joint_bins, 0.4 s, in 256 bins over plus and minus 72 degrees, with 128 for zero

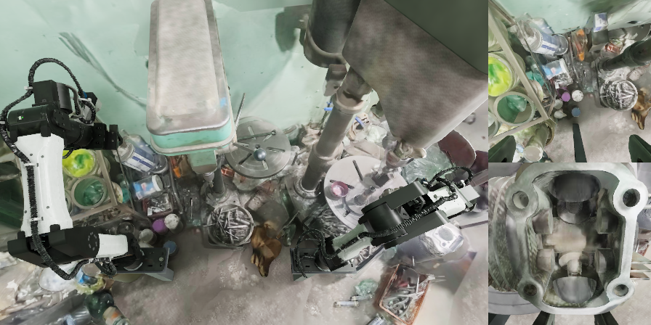R joints -70 94 62 -50 -9 -50, 135 -589 60, 20 -6 -98, -32 -95 -1, 33. L joints 13 78 98 -84 7 12, 276 356 296, 44 -2 -90, 0 -100 2, 94. Camera -148 -45 914, 50 0 -87, 0 -100 1

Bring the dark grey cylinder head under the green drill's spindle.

128 124 135 124 124 129 33 128 128 128 128 128 128 255
